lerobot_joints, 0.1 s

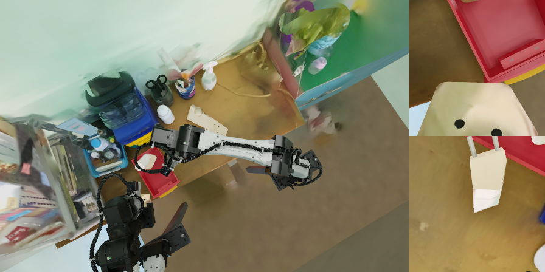R joints 51 127 120 -72 -2 -69, 298 61 113, 9 16 -98, 86 48 16, 53. L joints -13 56 55 -73 2 10, 178 266 154, 25 -9 -96, -38 -93 -1, 55. Camera 189 23 928, 13 -7 -99, -48 -88 0
{"right_j1.pos": 50.6, "right_j2.pos": 127.5, "right_j3.pos": 120.1, "right_j4.pos": -72.1, "right_j5.pos": -1.8, "right_j6.pos": -68.9, "right_grip.pos": 56, "left_j1.pos": -12.5, "left_j2.pos": 56.3, "left_j3.pos": 54.5, "left_j4.pos": -73.2, "left_j5.pos": 2.1, "left_j6.pos": 9.7, "left_grip.pos": 59}

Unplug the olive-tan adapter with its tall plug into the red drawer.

{"right_j1.pos": 52.0, "right_j2.pos": 131.6, "right_j3.pos": 125.1, "right_j4.pos": -72.2, "right_j5.pos": -5.1, "right_j6.pos": -77.8, "right_grip.pos": 55, "left_j1.pos": -12.2, "left_j2.pos": 56.2, "left_j3.pos": 52.6, "left_j4.pos": -72.9, "left_j5.pos": 1.9, "left_j6.pos": 9.6, "left_grip.pos": 15}
